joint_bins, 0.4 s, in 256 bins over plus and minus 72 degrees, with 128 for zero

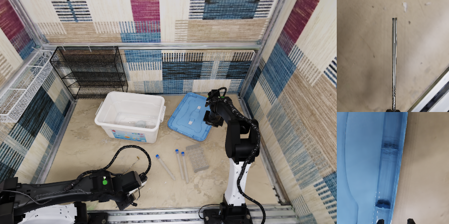R joints 1 119 95 -53 5 23, 450 -312 67, 21 -9 -97, -39 -92 0, 21. L joints -69 68 38 -50 -5 -15, 84 116 63, 12 -15 -98, -81 -58 -1, 2. Camera -122 -53 886, 63 -2 -77, -3 -100 0

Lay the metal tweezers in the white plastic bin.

128 128 128 128 128 128 60 128 128 129 127 128 128 0
